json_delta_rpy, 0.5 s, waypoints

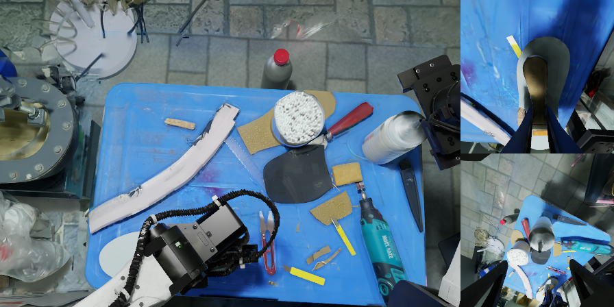R 401 -305 221, 14 -3 -99, -88 -45 -11, 94. L 176 35 42, 1 0 -100, -99 -11 -1, 20. Camera 204 -33 826, 20 1 -98, 7 -100 0

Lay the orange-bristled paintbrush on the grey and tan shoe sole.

{"right": {"position": {"x": 0.6, "y": 0.3, "z": 0.4}, "rotation": {"roll": 0.1, "pitch": 0.0, "yaw": 0.1}}, "left": {"position": {"x": 0.0, "y": -1.5, "z": -12.1}, "rotation": {"roll": 0.8, "pitch": 0.5, "yaw": -0.4}, "grip": 0.35}}
